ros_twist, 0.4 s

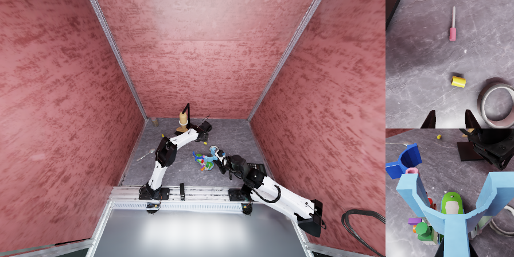R 177 -106 178, 58 64 -51, 75 -66 2, 14. L 401 -37 113, 42 -21 -88, -24 -96 12, 31. Camera -130 52 873, 64 0 -77, 1 -100 1

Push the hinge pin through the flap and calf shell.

right_twist: {linear: {x: 0.000, y: -0.002, z: 0.000}, angular: {x: 0.01, y: 0.00, z: 0.00}}
right_gripper: {position: 0.000}
left_twist: {linear: {x: 0.083, y: -0.038, z: -0.091}, angular: {x: 0.07, y: -0.23, z: -0.06}}
left_gripper: {position: 0.032}
